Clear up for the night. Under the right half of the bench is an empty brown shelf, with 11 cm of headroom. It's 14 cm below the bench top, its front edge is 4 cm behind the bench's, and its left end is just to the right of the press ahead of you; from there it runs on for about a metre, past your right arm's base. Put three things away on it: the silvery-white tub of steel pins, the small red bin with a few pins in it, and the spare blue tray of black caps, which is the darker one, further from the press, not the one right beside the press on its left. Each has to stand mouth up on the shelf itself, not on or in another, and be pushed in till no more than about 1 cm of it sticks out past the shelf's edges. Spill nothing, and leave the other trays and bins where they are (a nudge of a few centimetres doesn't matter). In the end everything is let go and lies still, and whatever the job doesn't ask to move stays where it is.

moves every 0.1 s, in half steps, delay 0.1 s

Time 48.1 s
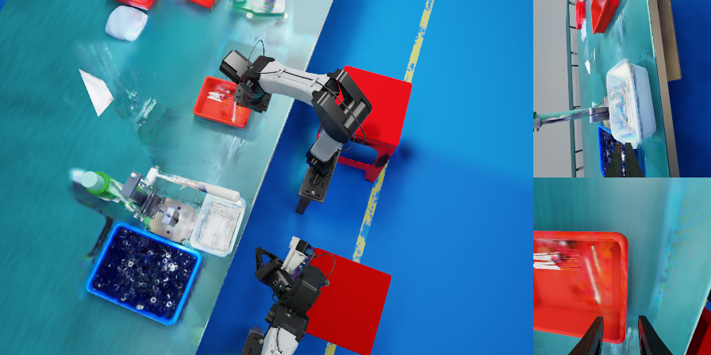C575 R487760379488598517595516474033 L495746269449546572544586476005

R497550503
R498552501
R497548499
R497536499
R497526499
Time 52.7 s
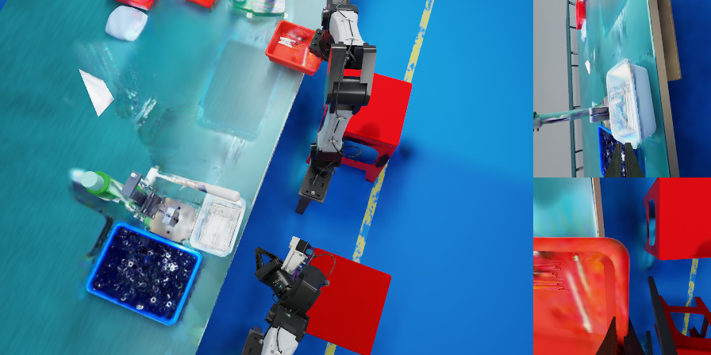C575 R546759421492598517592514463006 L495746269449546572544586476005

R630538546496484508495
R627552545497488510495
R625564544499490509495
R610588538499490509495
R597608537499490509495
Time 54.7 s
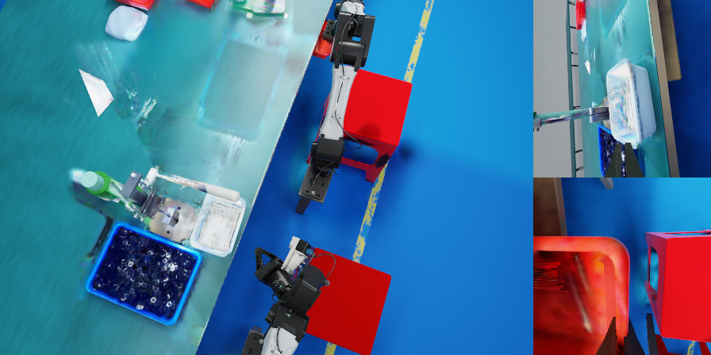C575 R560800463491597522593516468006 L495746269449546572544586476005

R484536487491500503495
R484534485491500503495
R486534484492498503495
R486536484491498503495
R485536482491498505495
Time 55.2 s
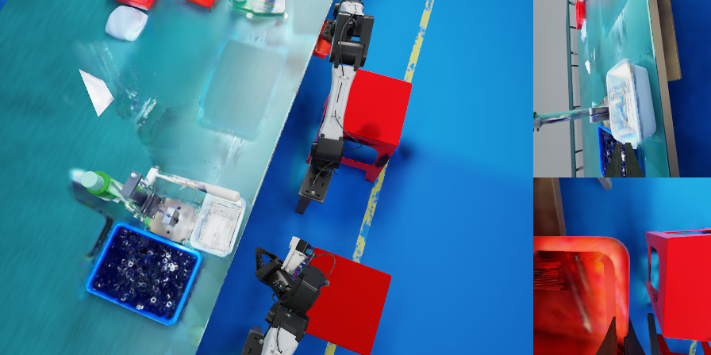C575 R560801463491597522593516467006 L495746269449546572544586476005

R486530486493498505495
R488518490
R492508495
R494504496
R496504495
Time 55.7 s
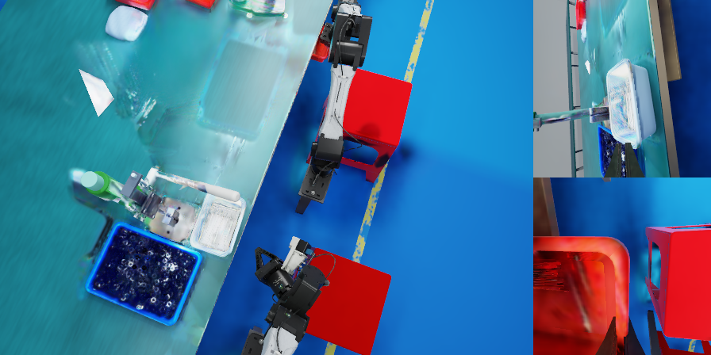C575 R558804461490598519593516467006 L495746269449546572544586476005

R498504494
R498504494
R500504494
R500504496
R501504497
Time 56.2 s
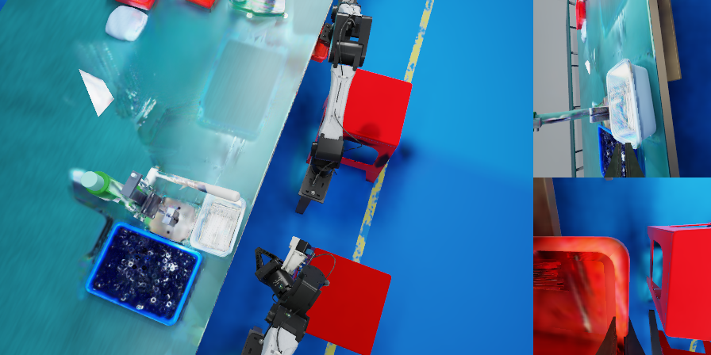C575 R558804461489598519593517467006 L495746269449546572544586476005

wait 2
R502508495497500499495
R504516492
R502522489496500501507
R501524487498502505500
R493512492502502518514
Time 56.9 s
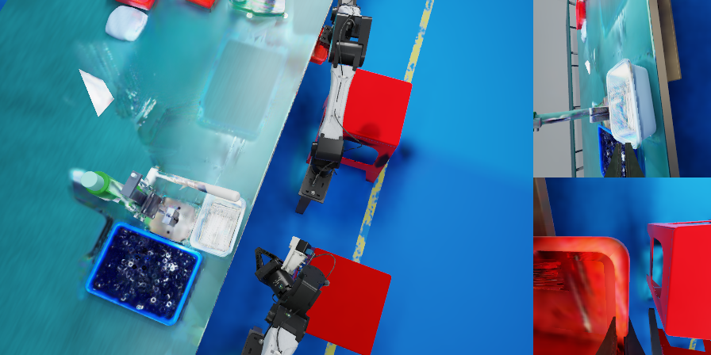C575 R558807460489598517593517467006 L495746269449546572544586476005

R486500497509502531500
R479492501513502542500
R479482506518504549500
R476482511521504552500
R469486507521504556500
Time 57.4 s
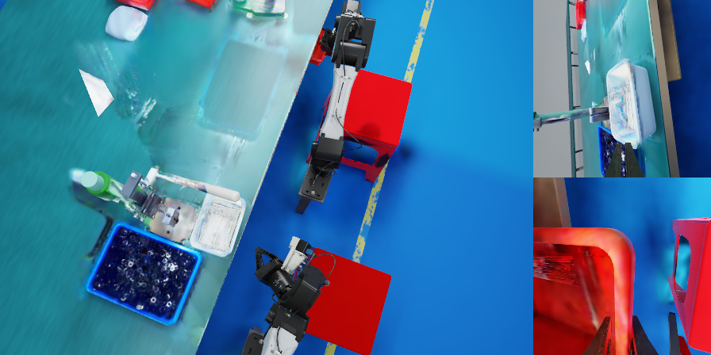C575 R553809460468592524587538468019 L495746269449546572544586476005

R469484507520504559506
R470484505518504560506
R474490503516504560505
R476494498516502560500
R475494496514502561500
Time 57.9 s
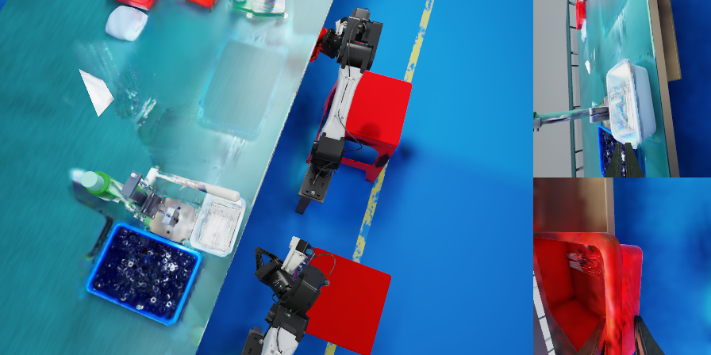C575 R548806463441571539567570474025 L495746269449546572544586476005

R476492494515500563500
R473492495515500563500
R471492496513500564500
R464492494508498561500
R460494491503496561500
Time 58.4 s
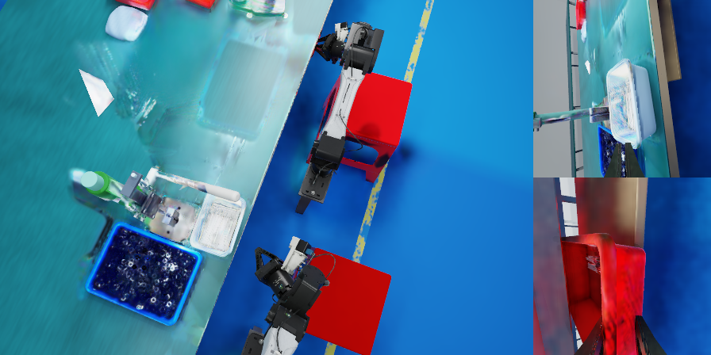C575 R544806466423540550540591489027 L495746269449546572544586476005

R460492496498492552500
R461490499489488545500
R450494503483482530504
R437496508483478519500
R441496509491480510500
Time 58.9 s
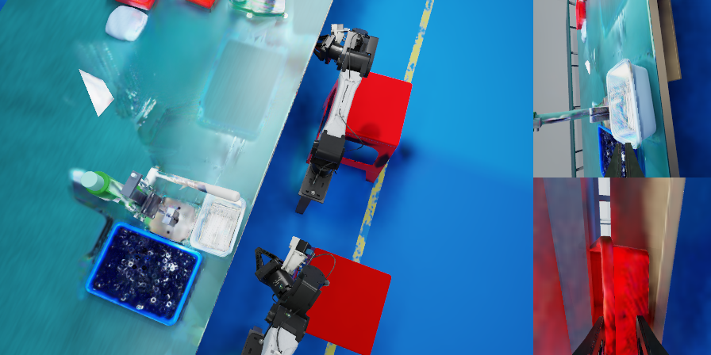C575 R538804468413516547515599495030 L495746269449546572544586476005

R453502506495484504500
R480496509501490502500
R497490514508496499500
R500492513512498498500
R500494511509500497500
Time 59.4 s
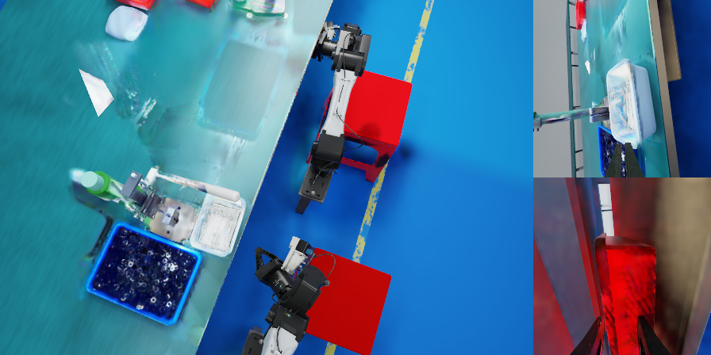C575 R531803469409514539511599490031 L495746269449546572544586476005

R500496511508500497500
R499498509
R499498509
R501498508
R501498508
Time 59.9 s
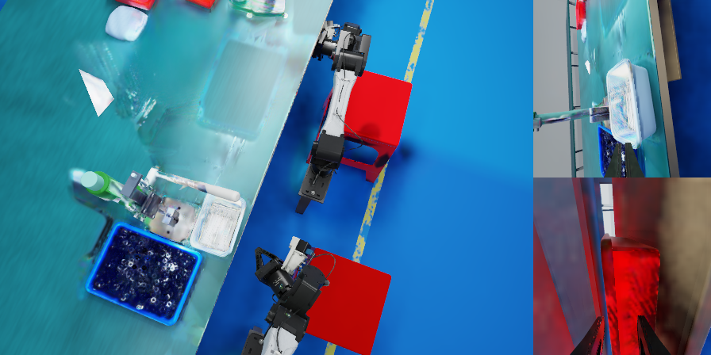C575 R531803469409514539512599492031 L495746269449546572544586476005

R500500506
hold
hold
hold
hold
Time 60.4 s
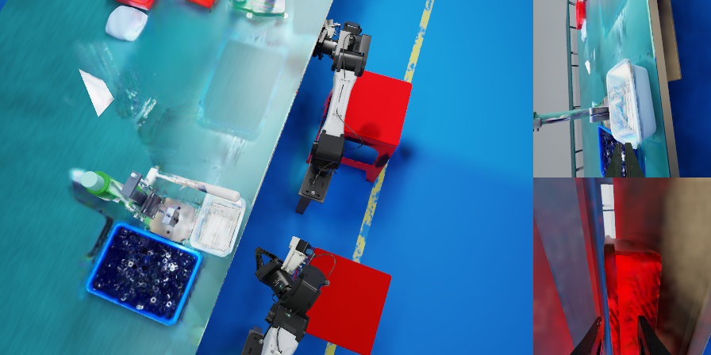C575 R531803470409514539512599494031 L495746269449546572544586476005

R503494501
R505490502
R521472505506502498508
R537454508508502497508
R561452497509504495506
R582442491516504492500
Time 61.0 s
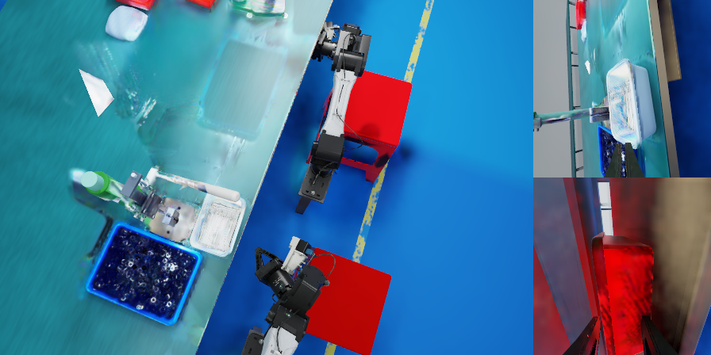C575 R531805468409515538512599489039 L495746269449546572544586476005

R602442465520506480500
R608448439525506469500
R598434413535500455500
R586430392535492445500
R562416379531480440500
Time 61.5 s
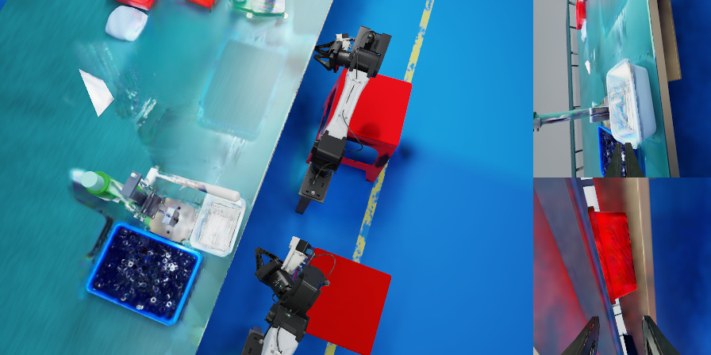C575 R546801452411526538518596478040 L495746269449546572544586476005

R544408375528468438500
R512400376525454440500
R489398376521444441500
R465402376518436444500
R449408374513432448500
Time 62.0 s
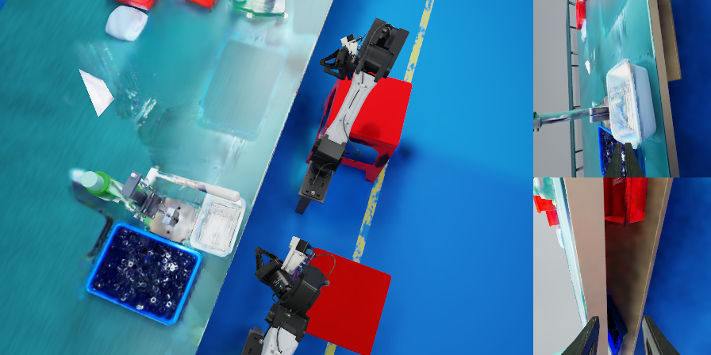C575 R548782427416551520550586491040 L495746269449546572544586476005

R426418374510430452496
R417426373507430455500
R413434372504436458500
R411442373502440459500
R409450369503446461500
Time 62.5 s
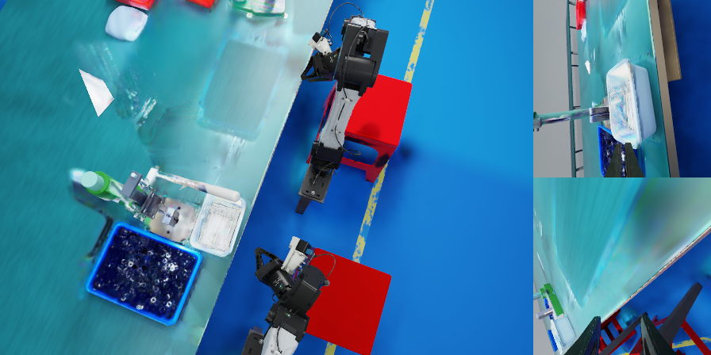C575 R529765403432572487568569526037 L495746269449546572544586476005

R409454369503450463500
R414456365504456464500
R419458366507462468500
R426460363510468469500
R432460361511472472500
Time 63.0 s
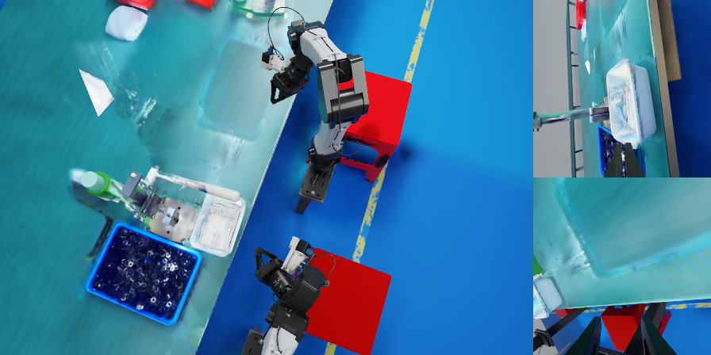C575 R506754378458586470561551561037 L495746269449546572544586476005

R434456367513478478495
R435454375517484483495
R439456375519488489500
R439452380521492492500
R441456379520494497500
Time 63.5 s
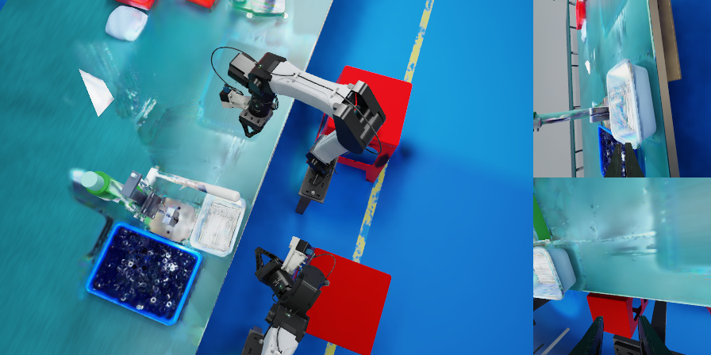C575 R488745348477593470541537583033 L495746269449546572544586476005

R439464380521498499500
R445474380522500501500
R447484385522502502500
R468522414520506497500
R488556438517510494500
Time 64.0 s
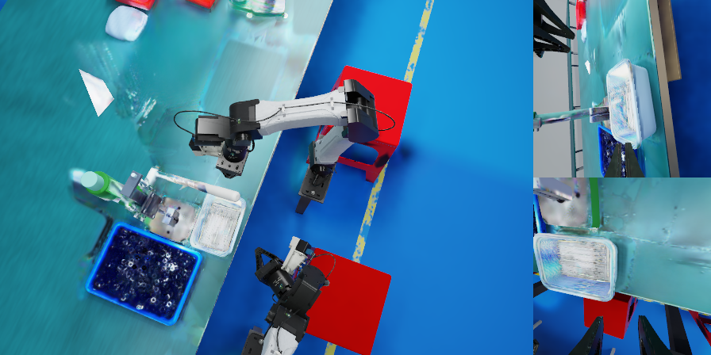C575 R476740317481595477522527594033 L495746269449546572544586476005

R499578473512514493500
R509594490510516492500
R515580505508516493500
R516560509508512493500
R515534512507510495500
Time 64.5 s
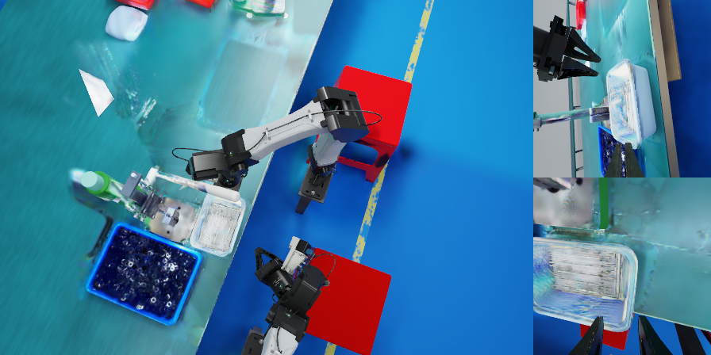C575 R473754308481596482523523595033 L495746269449546572544586476005

R514520514505510496500
R514514514506510498500
R512512515504508499500
R512510515506508498500
R511508513504508499500
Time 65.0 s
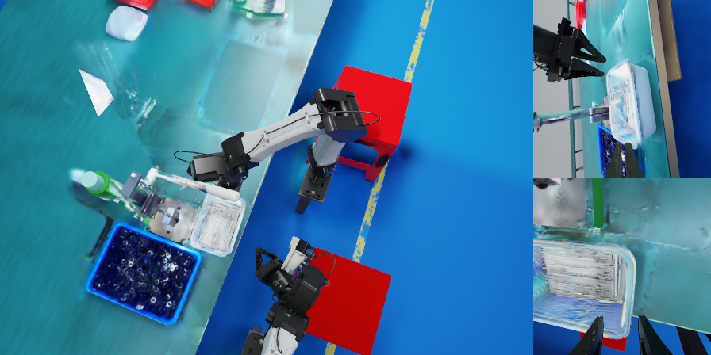C575 R473756308482597483525521595033 L495746269449546572544586476005

R509504512504506499500
R505500509
R502496506
R501496504
R501496502
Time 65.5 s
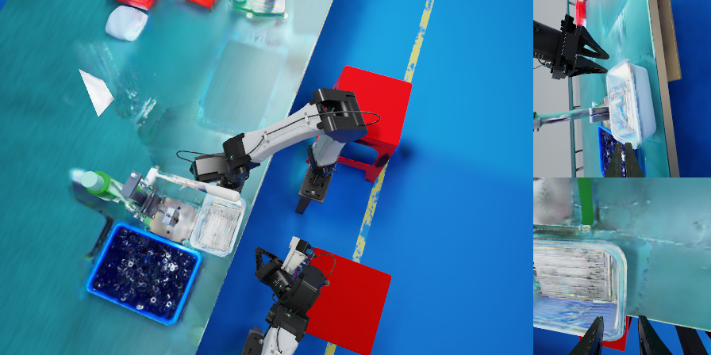C575 R474758309483597485527519594033 L495746269449546572544586476005

hold
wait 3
R499508496
R496518495
R495538491
R493552488
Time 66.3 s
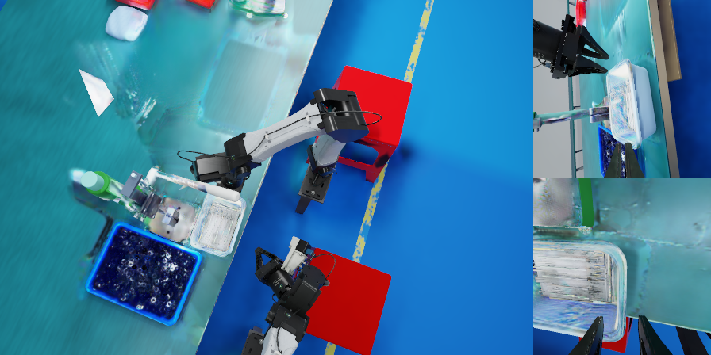C575 R474758309481597485527520594033 L495746269449546572544586476005

R500562487
R504564488502502493500
R503552490502502495500
R504540492
R502526495
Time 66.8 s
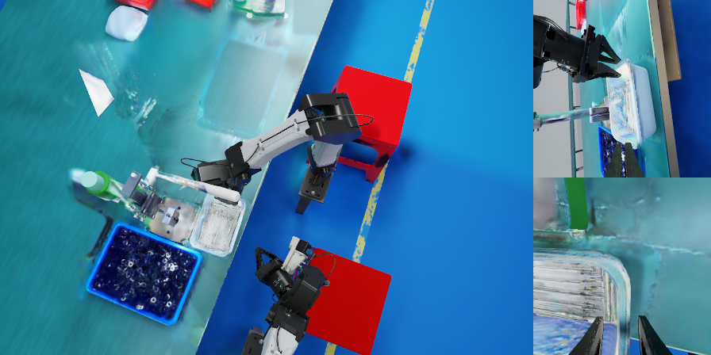C575 R473767307480597485528521594033 L495746269449546572544586476005

R502520495
R502516495500498496468
R503516497500498496468
R503516497500498496490
R502514495500498496495
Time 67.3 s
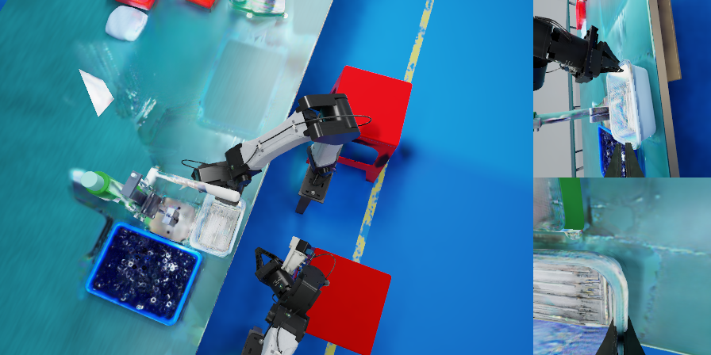C575 R473768308480597486528520594006 L495746269449546572544586476005

R502514495499498496495
R502514495499498496495
R502502495
R502490495
R502464495
R500438494
R491428493
R478424487495498510495
R473434484492498514495
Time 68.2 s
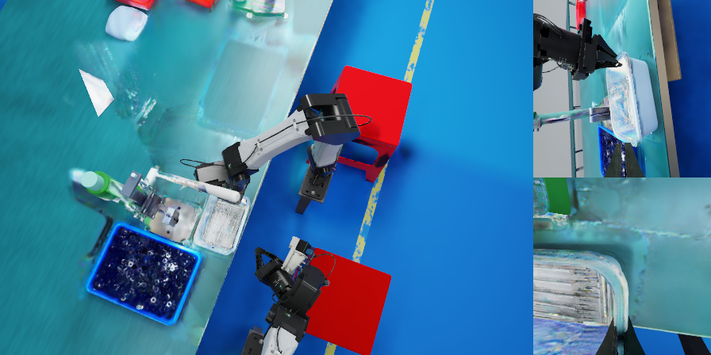C575 R477765309489599489530514594006 L495746269449546572544586476005

R470442481491498516495
R467444480490498519495
R466446478488498519495
R467446480488498519495
R467446480490498519495
R469450479489498517495
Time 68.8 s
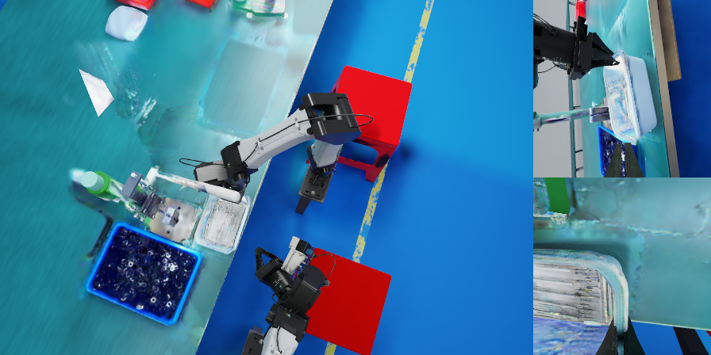C575 R476763310488599491530512595006 L495746269449546572544586476005

R476464481490498512495
R491482486491498505495
R500498489
R502502493
R500502496
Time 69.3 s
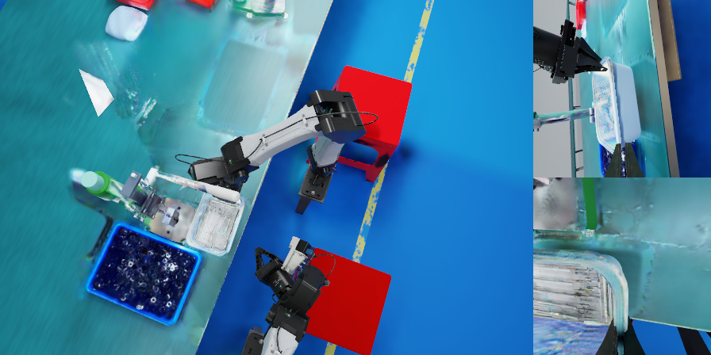C575 R473758308482597487529518594006 L495746269449546572544586476005

hold
hold
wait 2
R515510518501502497495
R532516535502506493495
R551514562502512493495
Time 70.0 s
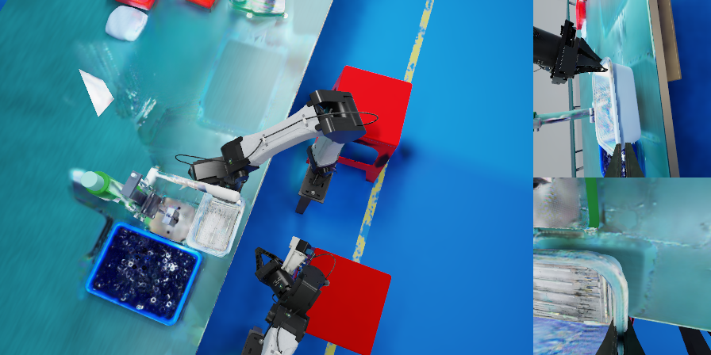C575 R473758307482597486528519594006 L495746269449546572544586476005

R561510591502518493495
R572504621502528493495
R579502633502532495495
R579504639500536496495
R578508637500536494495
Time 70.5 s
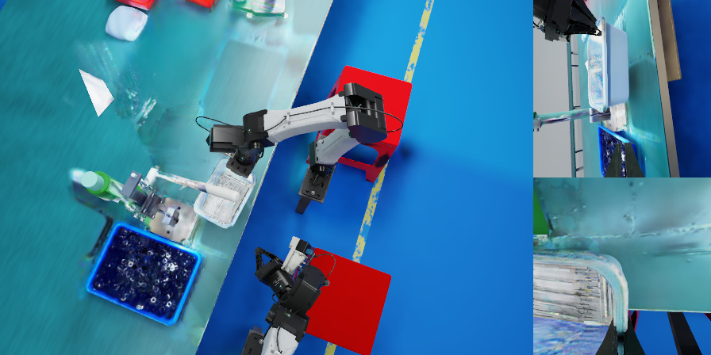C575 R483755329479597489546520586006 L495746269449546572544586476005

R574510637498538494495
R571510634498540494495
R573516629493540494495
R578518625490542491495
R587518615489542493495
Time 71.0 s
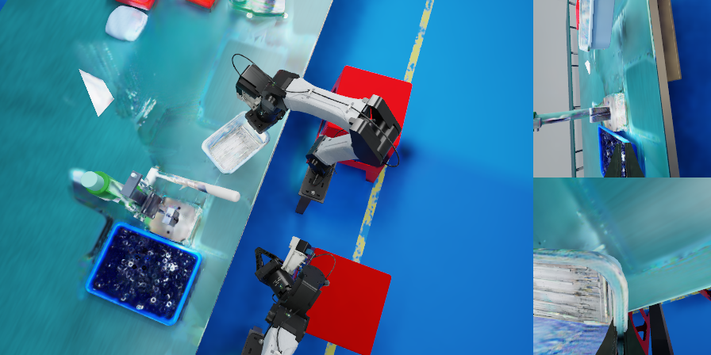C575 R496754361475597500575519564006 L495746269449546572544586476005

R592514611490542497495
R602510603492542501495
R609512599492540503495
R618518582493540505495
R625522573493540505495
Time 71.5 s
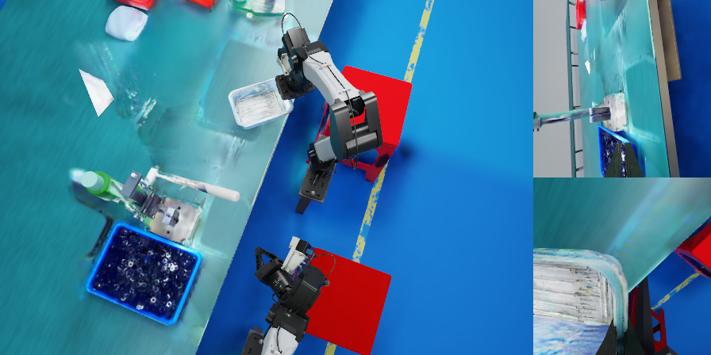C575 R518755386478597508593518531006 L495746269449546572544586476005

R631524556493538505495
R634526547494538507495
R639528530495536508495
R641532518495534508495
R634546510495532508495
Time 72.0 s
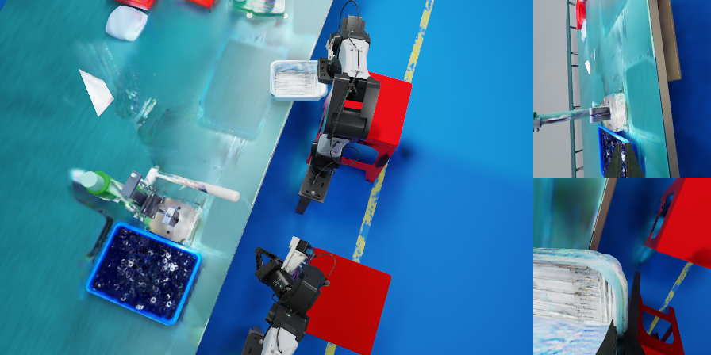C575 R549758399483597516598518498006 L495746269449546572544586476005

R626562507495530510495
R595598493490528512495
R570626481487528516495
R535652479485522516495
R512670468483520519495
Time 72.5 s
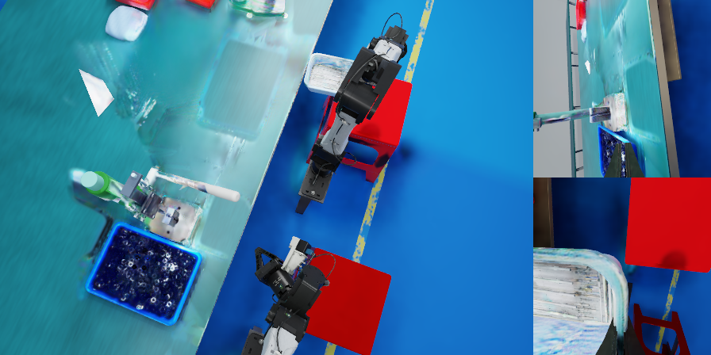C575 R576772406489597523596516477006 L495746269449546572544586476005

R471670468480516520495
R445660471480514520495
R413624483481514518495
R385596493480512516495
R359552505482510515495
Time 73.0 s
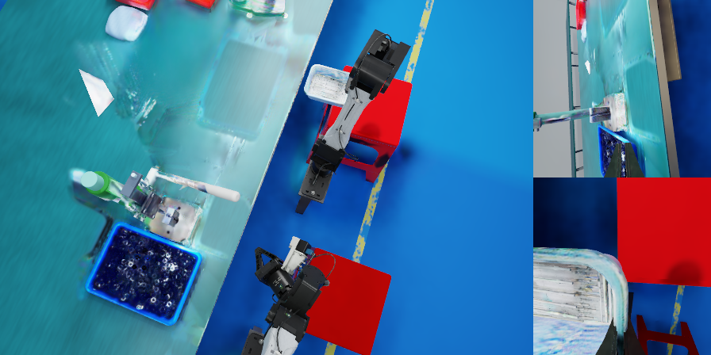C575 R573800412490597523595516473006 L495746269449546572544586476005

R356526515486512514495
R373506519491514510495
R394494526494518507495
R430498519495518504495
R453502517496518501495
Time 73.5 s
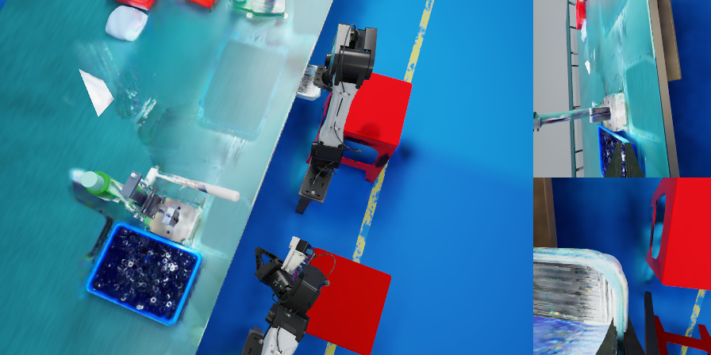C575 R546800421486597522595520474006 L495746269449546572544586476005

R475508501494516502495
R485514493492514501495
R494516489492510501495
R498516488494508500495
R499516485492506501495
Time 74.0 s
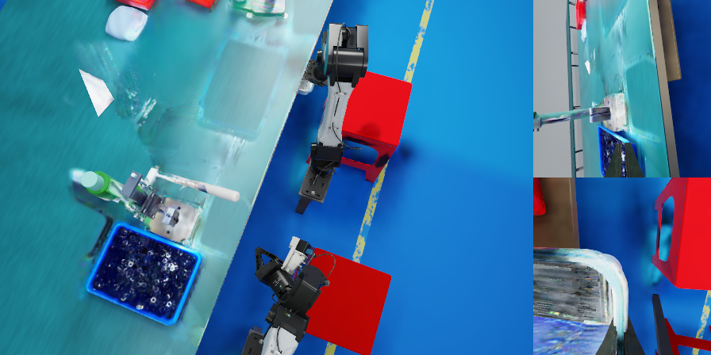C575 R543799423487596523593520470006 L495746269449546572544586476005

R500518483492506501495
R498518484492506501495
R498518484492504501495
R498516484492504501495
R499514485494502500495
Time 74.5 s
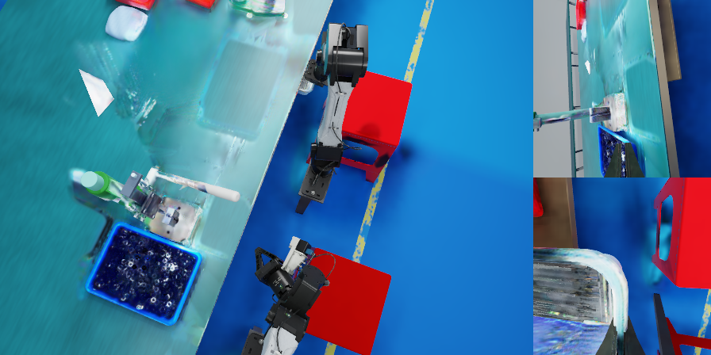C575 R543800423487597523593520468006 L495746269449546572544586476005

R500508489
R499504492
R499504492
R499504492
R499504492
R500504494
R500502494
R500502494
R499502496
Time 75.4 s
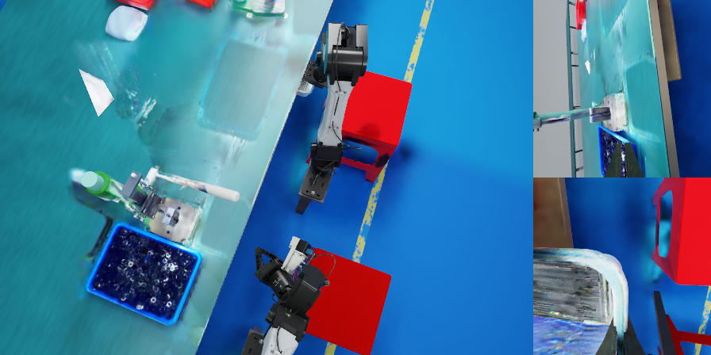C575 R543801422487597521592519467006 L495746269449546572544586476005

R500502496
R500502496
R500502496
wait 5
R506514487496500495495
R512528474491500493495
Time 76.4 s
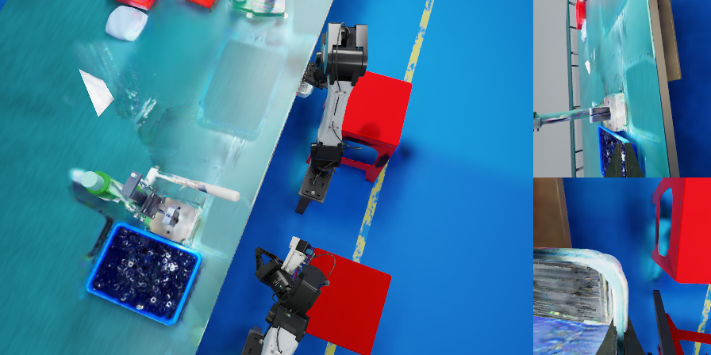C575 R543802421487597520592519467006 L495746269449546572544586476005

R507532474492500495506
R505530479494500500500
R498530471495500510514
R489530464495500521500
R478526468499500537500
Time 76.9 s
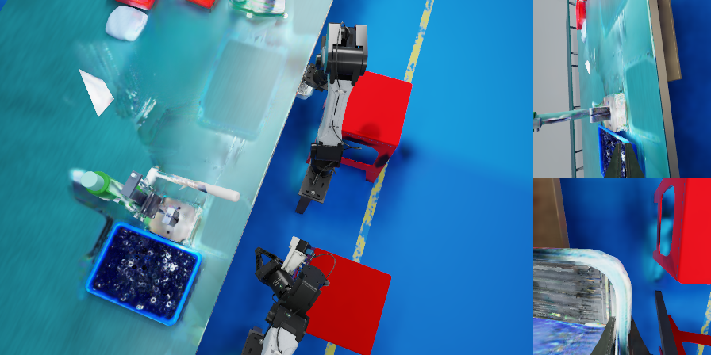C575 R542803420484596522592522467015 L495746269449546572544586476005

R476520475503502544500
R470514481506500551500
R462508484508498557500
R457504486512496562507
R453502488515494565507
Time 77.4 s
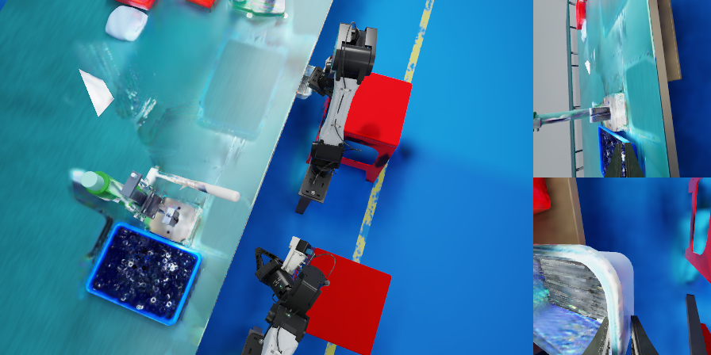C575 R540805420461587531580549465021 L495746269449546572544586476005

R453500488513494565507
R453498488513494565500
R455496493518496566505
R460494500520496565500
R461494499515498565506
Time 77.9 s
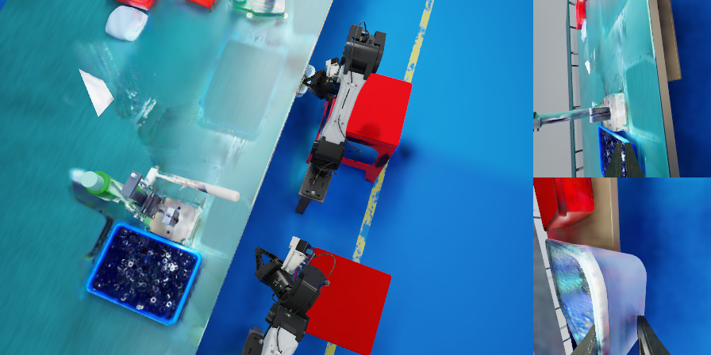C575 R535804423433561543557579477032 L495746269449546572544586476005

R464494500513498564500
R458494503509496560500
R454500498502496557500
R455502493493496551500
R456508491483494547500
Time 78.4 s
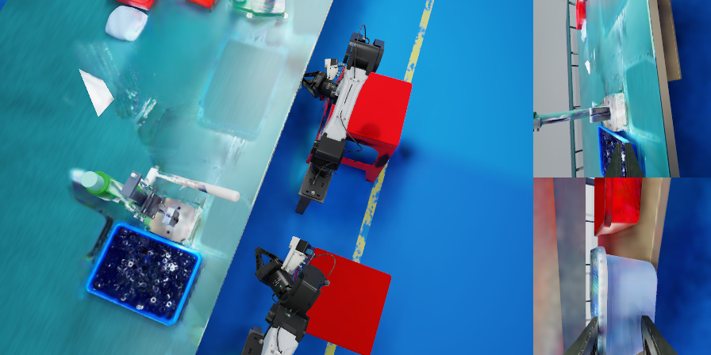C575 R531802427419526553530596499038 L495746269449546572544586476005

R446512492475490537504
R440516494472488529500
R432520500473484519500
R428526501473484512500
R441524502479488506500
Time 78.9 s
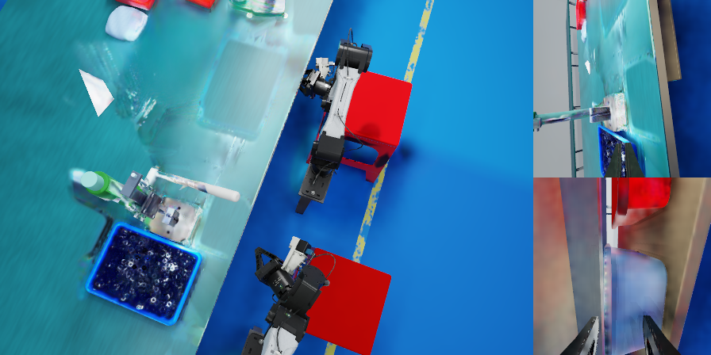C575 R522801429412512545512599498041 L495746269449546572544586476005

R456524501484492504500
R474512503492494503500
R484500508499494503500
R489500506
R491504503
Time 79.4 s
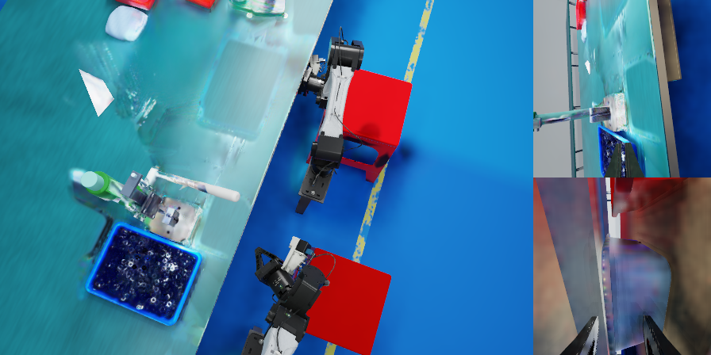C575 R516800430408510537509600496041 L495746269449546572544586476005

R493506505
R493508505
R493508505
R493508505
R493508505
R495508504
R499508503
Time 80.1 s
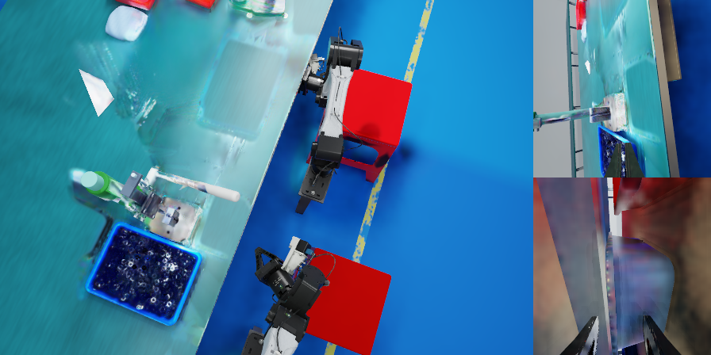C575 R515800430407509536508600496041 L495746269449546572544586476005

R501508502
R501508502
R501508502
R501506502
hold
